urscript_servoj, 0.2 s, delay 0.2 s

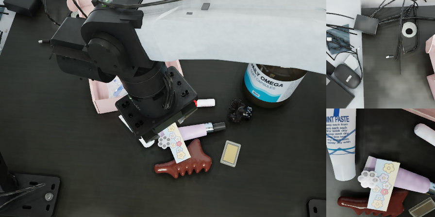R joints 73 120 102 -81 5 36, 117 34 83, 3 -18 -98, 61 -78 16, 42. L joints 12 77 97 -84 6 11, 274 351 297, 46 -1 -89, 0 -100 1, 92. Camera -98 19 556, 46 4 -89, 9 -100 0
servoj([1.2799, 2.1025, 1.7815, -1.4201, 0.0797, 0.6258]) # right
rq_move(138) # right
servoj([0.2120, 1.3395, 1.6977, -1.4613, 0.1071, 0.1862]) # left
rq_move(0) # left

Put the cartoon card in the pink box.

servoj([1.3270, 2.0092, 1.6580, -1.3612, 0.0973, 0.8484]) # right
rq_move(139) # right
